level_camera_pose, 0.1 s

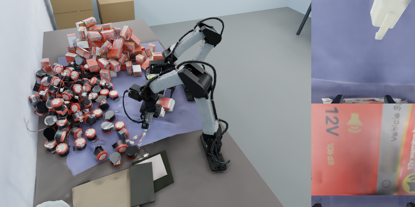R 57 865 986, -5 97 -24, -97 2 26, 78. L -13 861 809, 9 96 26, -96 2 29, 40. Camera 886, 0 69 73, 100 0 0
R514716496495597476403502526078 L497715452509596526404502529040

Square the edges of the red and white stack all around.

R517713497500598478404506527078 L499712451512597522405505530041
